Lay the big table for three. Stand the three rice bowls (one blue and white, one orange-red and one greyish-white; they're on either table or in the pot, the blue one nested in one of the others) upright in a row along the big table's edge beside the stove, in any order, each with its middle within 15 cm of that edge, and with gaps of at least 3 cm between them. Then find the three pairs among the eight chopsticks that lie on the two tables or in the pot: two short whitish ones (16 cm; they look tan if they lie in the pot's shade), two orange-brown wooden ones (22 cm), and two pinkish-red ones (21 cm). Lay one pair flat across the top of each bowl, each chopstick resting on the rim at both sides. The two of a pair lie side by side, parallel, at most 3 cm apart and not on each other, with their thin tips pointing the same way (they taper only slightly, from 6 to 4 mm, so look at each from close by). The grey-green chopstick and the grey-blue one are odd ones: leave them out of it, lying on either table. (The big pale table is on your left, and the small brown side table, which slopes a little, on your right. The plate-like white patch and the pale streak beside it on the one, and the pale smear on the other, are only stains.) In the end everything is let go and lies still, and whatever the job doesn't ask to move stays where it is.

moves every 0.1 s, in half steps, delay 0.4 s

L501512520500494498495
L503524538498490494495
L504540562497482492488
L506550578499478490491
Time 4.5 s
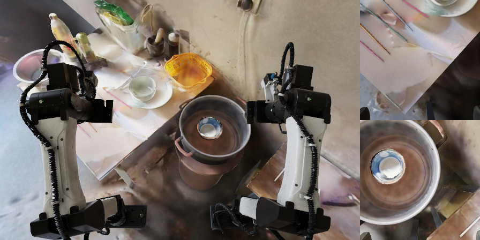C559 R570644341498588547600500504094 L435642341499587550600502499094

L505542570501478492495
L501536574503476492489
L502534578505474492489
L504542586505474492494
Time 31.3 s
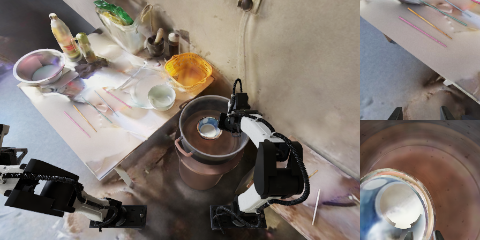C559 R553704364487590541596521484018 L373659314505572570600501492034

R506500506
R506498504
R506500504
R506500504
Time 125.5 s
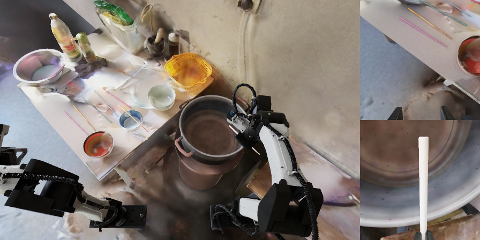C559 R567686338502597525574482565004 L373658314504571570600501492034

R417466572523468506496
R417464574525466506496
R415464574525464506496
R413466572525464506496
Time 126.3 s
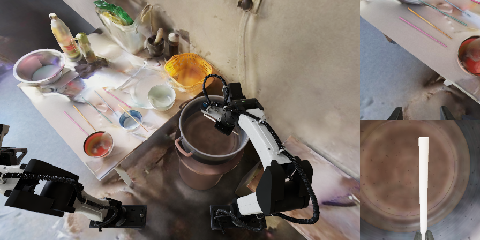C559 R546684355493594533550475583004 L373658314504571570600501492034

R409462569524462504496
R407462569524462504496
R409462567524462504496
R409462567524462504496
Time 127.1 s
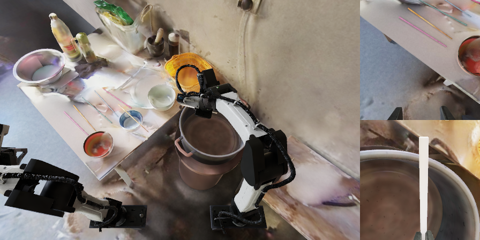C559 R523683375483590540519463591004 L373658314504571570600501492034

R404470561524462502496
R404474561524462502496
R404480559524462502496
R406486559524462502496
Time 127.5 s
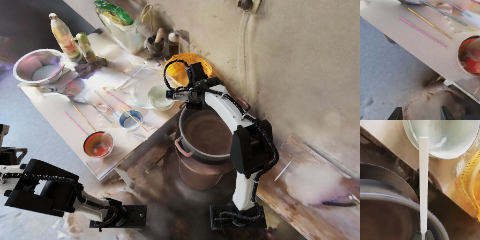C559 R512683384478588543503457590004 L373658314504571570600501492034

R410488555524464502496
R425482540520470505496
R432480535518474505496
R438478531518476505496
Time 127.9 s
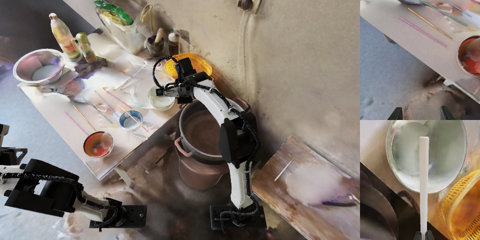C559 R502684393475586545489451587004 L373658314504571570600501492034

R438478531517478507496
R443484522514480505496
R447482518513482507496
R453480513513484507496
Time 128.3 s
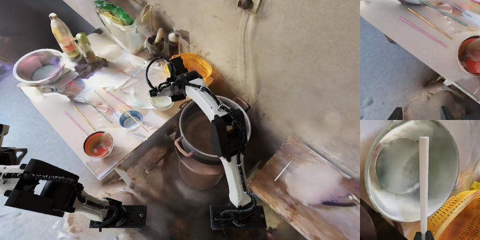C559 R492688400471584547475446581004 L373658314504571570600501492034

R455476513511486507496
R455476515511486509496
R455476513511486509496
R458482507509486507496
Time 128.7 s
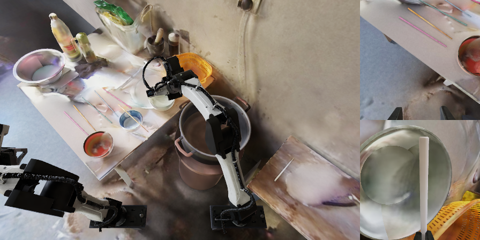C559 R488690404470582548469444577004 L373658314504571570600501492034

R462480505509488507496
R464478503507488508496
R468474500507490508496
R470474500507492510496
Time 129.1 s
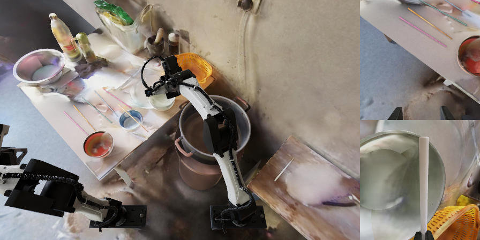C559 R486690406468581549467442574004 L373658314504571570600501492034

R472476496505492508496
R472478496505492508496
R472476496505492508496
R472476496505492510496
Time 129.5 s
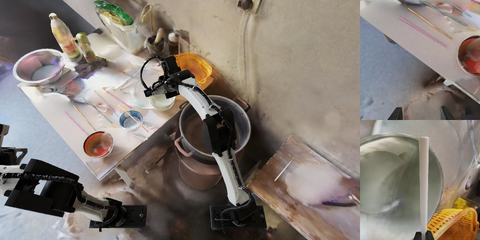C559 R485691407468581549465441573004 L373658314504571570600501492034

R472478496505492510496
R472478496505492508496
R472478496505492508496
R472478496505492508496
R472478496505492510496
R472478496505492510496
R476478498505494508496
R480478499505496508496
R480478501505496508496
R480478501505496508496
R482478501505496508496
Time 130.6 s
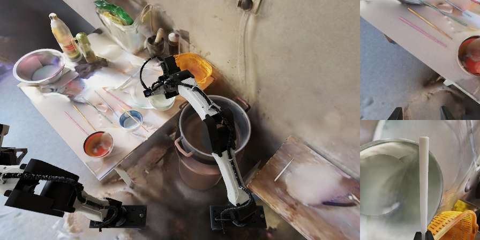C559 R484690407467581549465441573004 L373658314504571570600501492034

R482478501505496508496
R480478501505496508496
R482478501505496508496
R482478501505496508496
R482478501505496508496
R482478501505496508496
R482478501505496508496
R482478501504496506496
R486480503504498506496
R490486503
R496496500
hold
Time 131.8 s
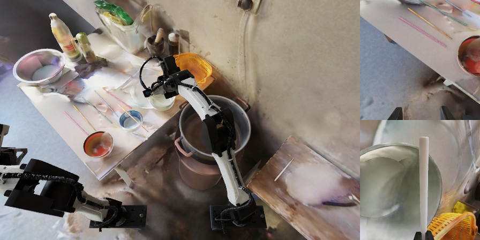C559 R483690406466580548464441573004 L373658314504571570600501492034

hold
R496504500
R494508500500498502496
R492514499
R492522497496498500496
R492528497
R494536496494498498496
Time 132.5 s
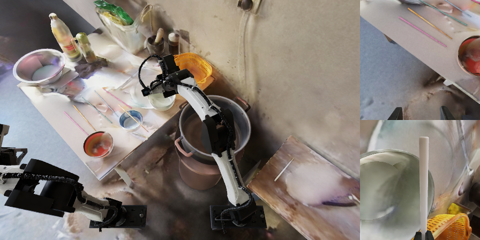C559 R481688407463579549465439571004 L373658314504571570600501492034

R496538496494500498496
R498536498494500498496
R500534498
R500538498494500496496
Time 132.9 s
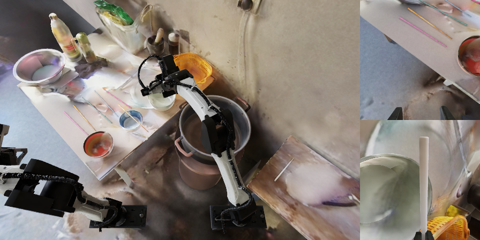C559 R480688407462578550465438570004 L373658314504571570600501492034

R500542498492500497496
R502546496492500497496
R502542496492500497496
R502532496494500496496
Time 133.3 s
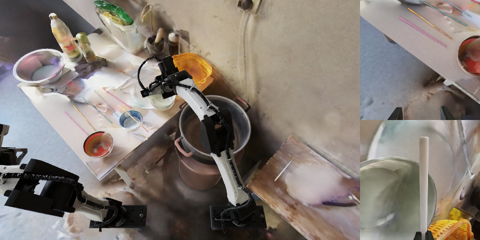C559 R479690407462579548464439571004 L373658314504571570600501492034

R502532496494500496496
R502538496494500496496
R502536496494500496496
R502536496494500496496
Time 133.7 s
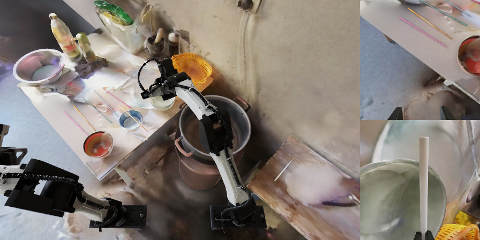C559 R479694407463580547464441572004 L373658314504571570600501492034

R502538496494500496496
R504540496494500496496
R504540494494500496496
R504540494492500497496
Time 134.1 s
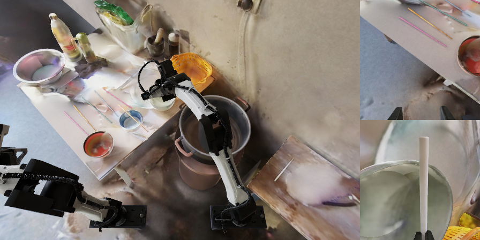C559 R479697407463581545463442573004 L373658314504571570600501492034

R504544494492500495496
R505550492490500495496
R505546492492500495496
R500500500500500500496
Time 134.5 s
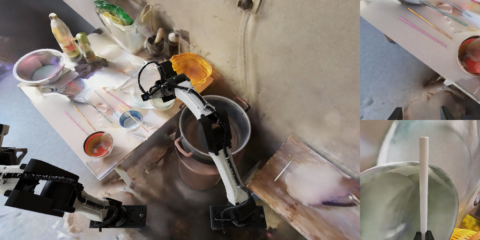C559 R479699407464582545463443573004 L373658314504571570600501492034

hold
hold
hold
R504502502
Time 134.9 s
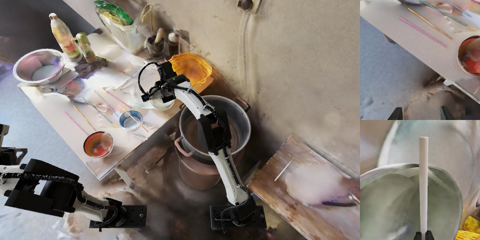C559 R479700407464582545463443574004 L373658314504571570600501492034

R506502504
R510502505
R513502507500502500496
R510504505
R508504503
R508502503
R506504502
R508504501
R508504501
R508504501
R508504501
R508504501
R508504501
R508504501
R508504501
R508504501
R508504501
R508504501
R506504502
R506504500
R506504500
R506504500
R506504500
R506504500
R506504500
R506504500
R508504499
R508504499
R510504501
R512504501498502498496
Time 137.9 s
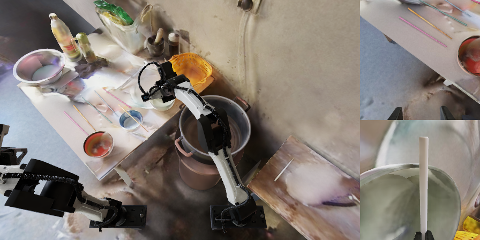C559 R479700407463581545463443573004 L373658314504571570600501492034

R514504503
R514502503
R512502501
R510502499
R506502498
R504502498
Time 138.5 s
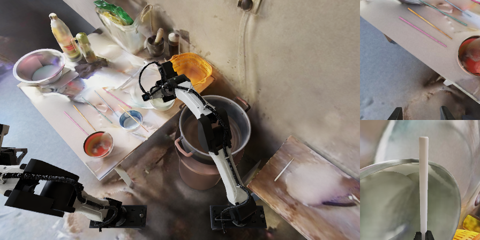C559 R480700408463581545463443573004 L373658314504571570600501492034

R504502498
R504502498
R504502498
R504502498
R504502498
R504502498
R504502498
R504502498
R504502498
R504502498
R504502498
R504502498
R504502498
R504502498
R502502498
R502502498
R502502498
R504502498
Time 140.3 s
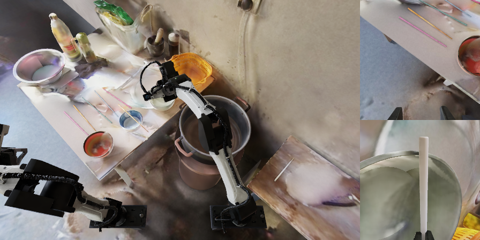C559 R481700408464581545463443573004 L373658314504571570600501492034

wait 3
R502502498498502500528
R502502498498502500528
R502500500498502500520
hold
R496498502
R496498502
R496478502504502504500
R494458504508502505500
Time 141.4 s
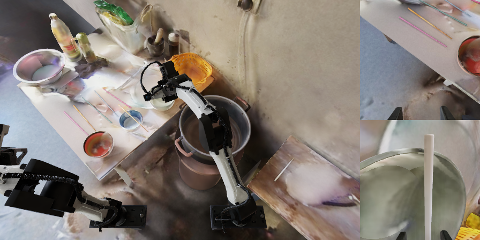C559 R482701408464582544463444574030 L373658314504571570600501492034

R494436504513502507500
R494416504515502509500
R498370502521504513500
R502326500527506518500
R500332500527506518500
R523350488517516519500
R548386474503526520500
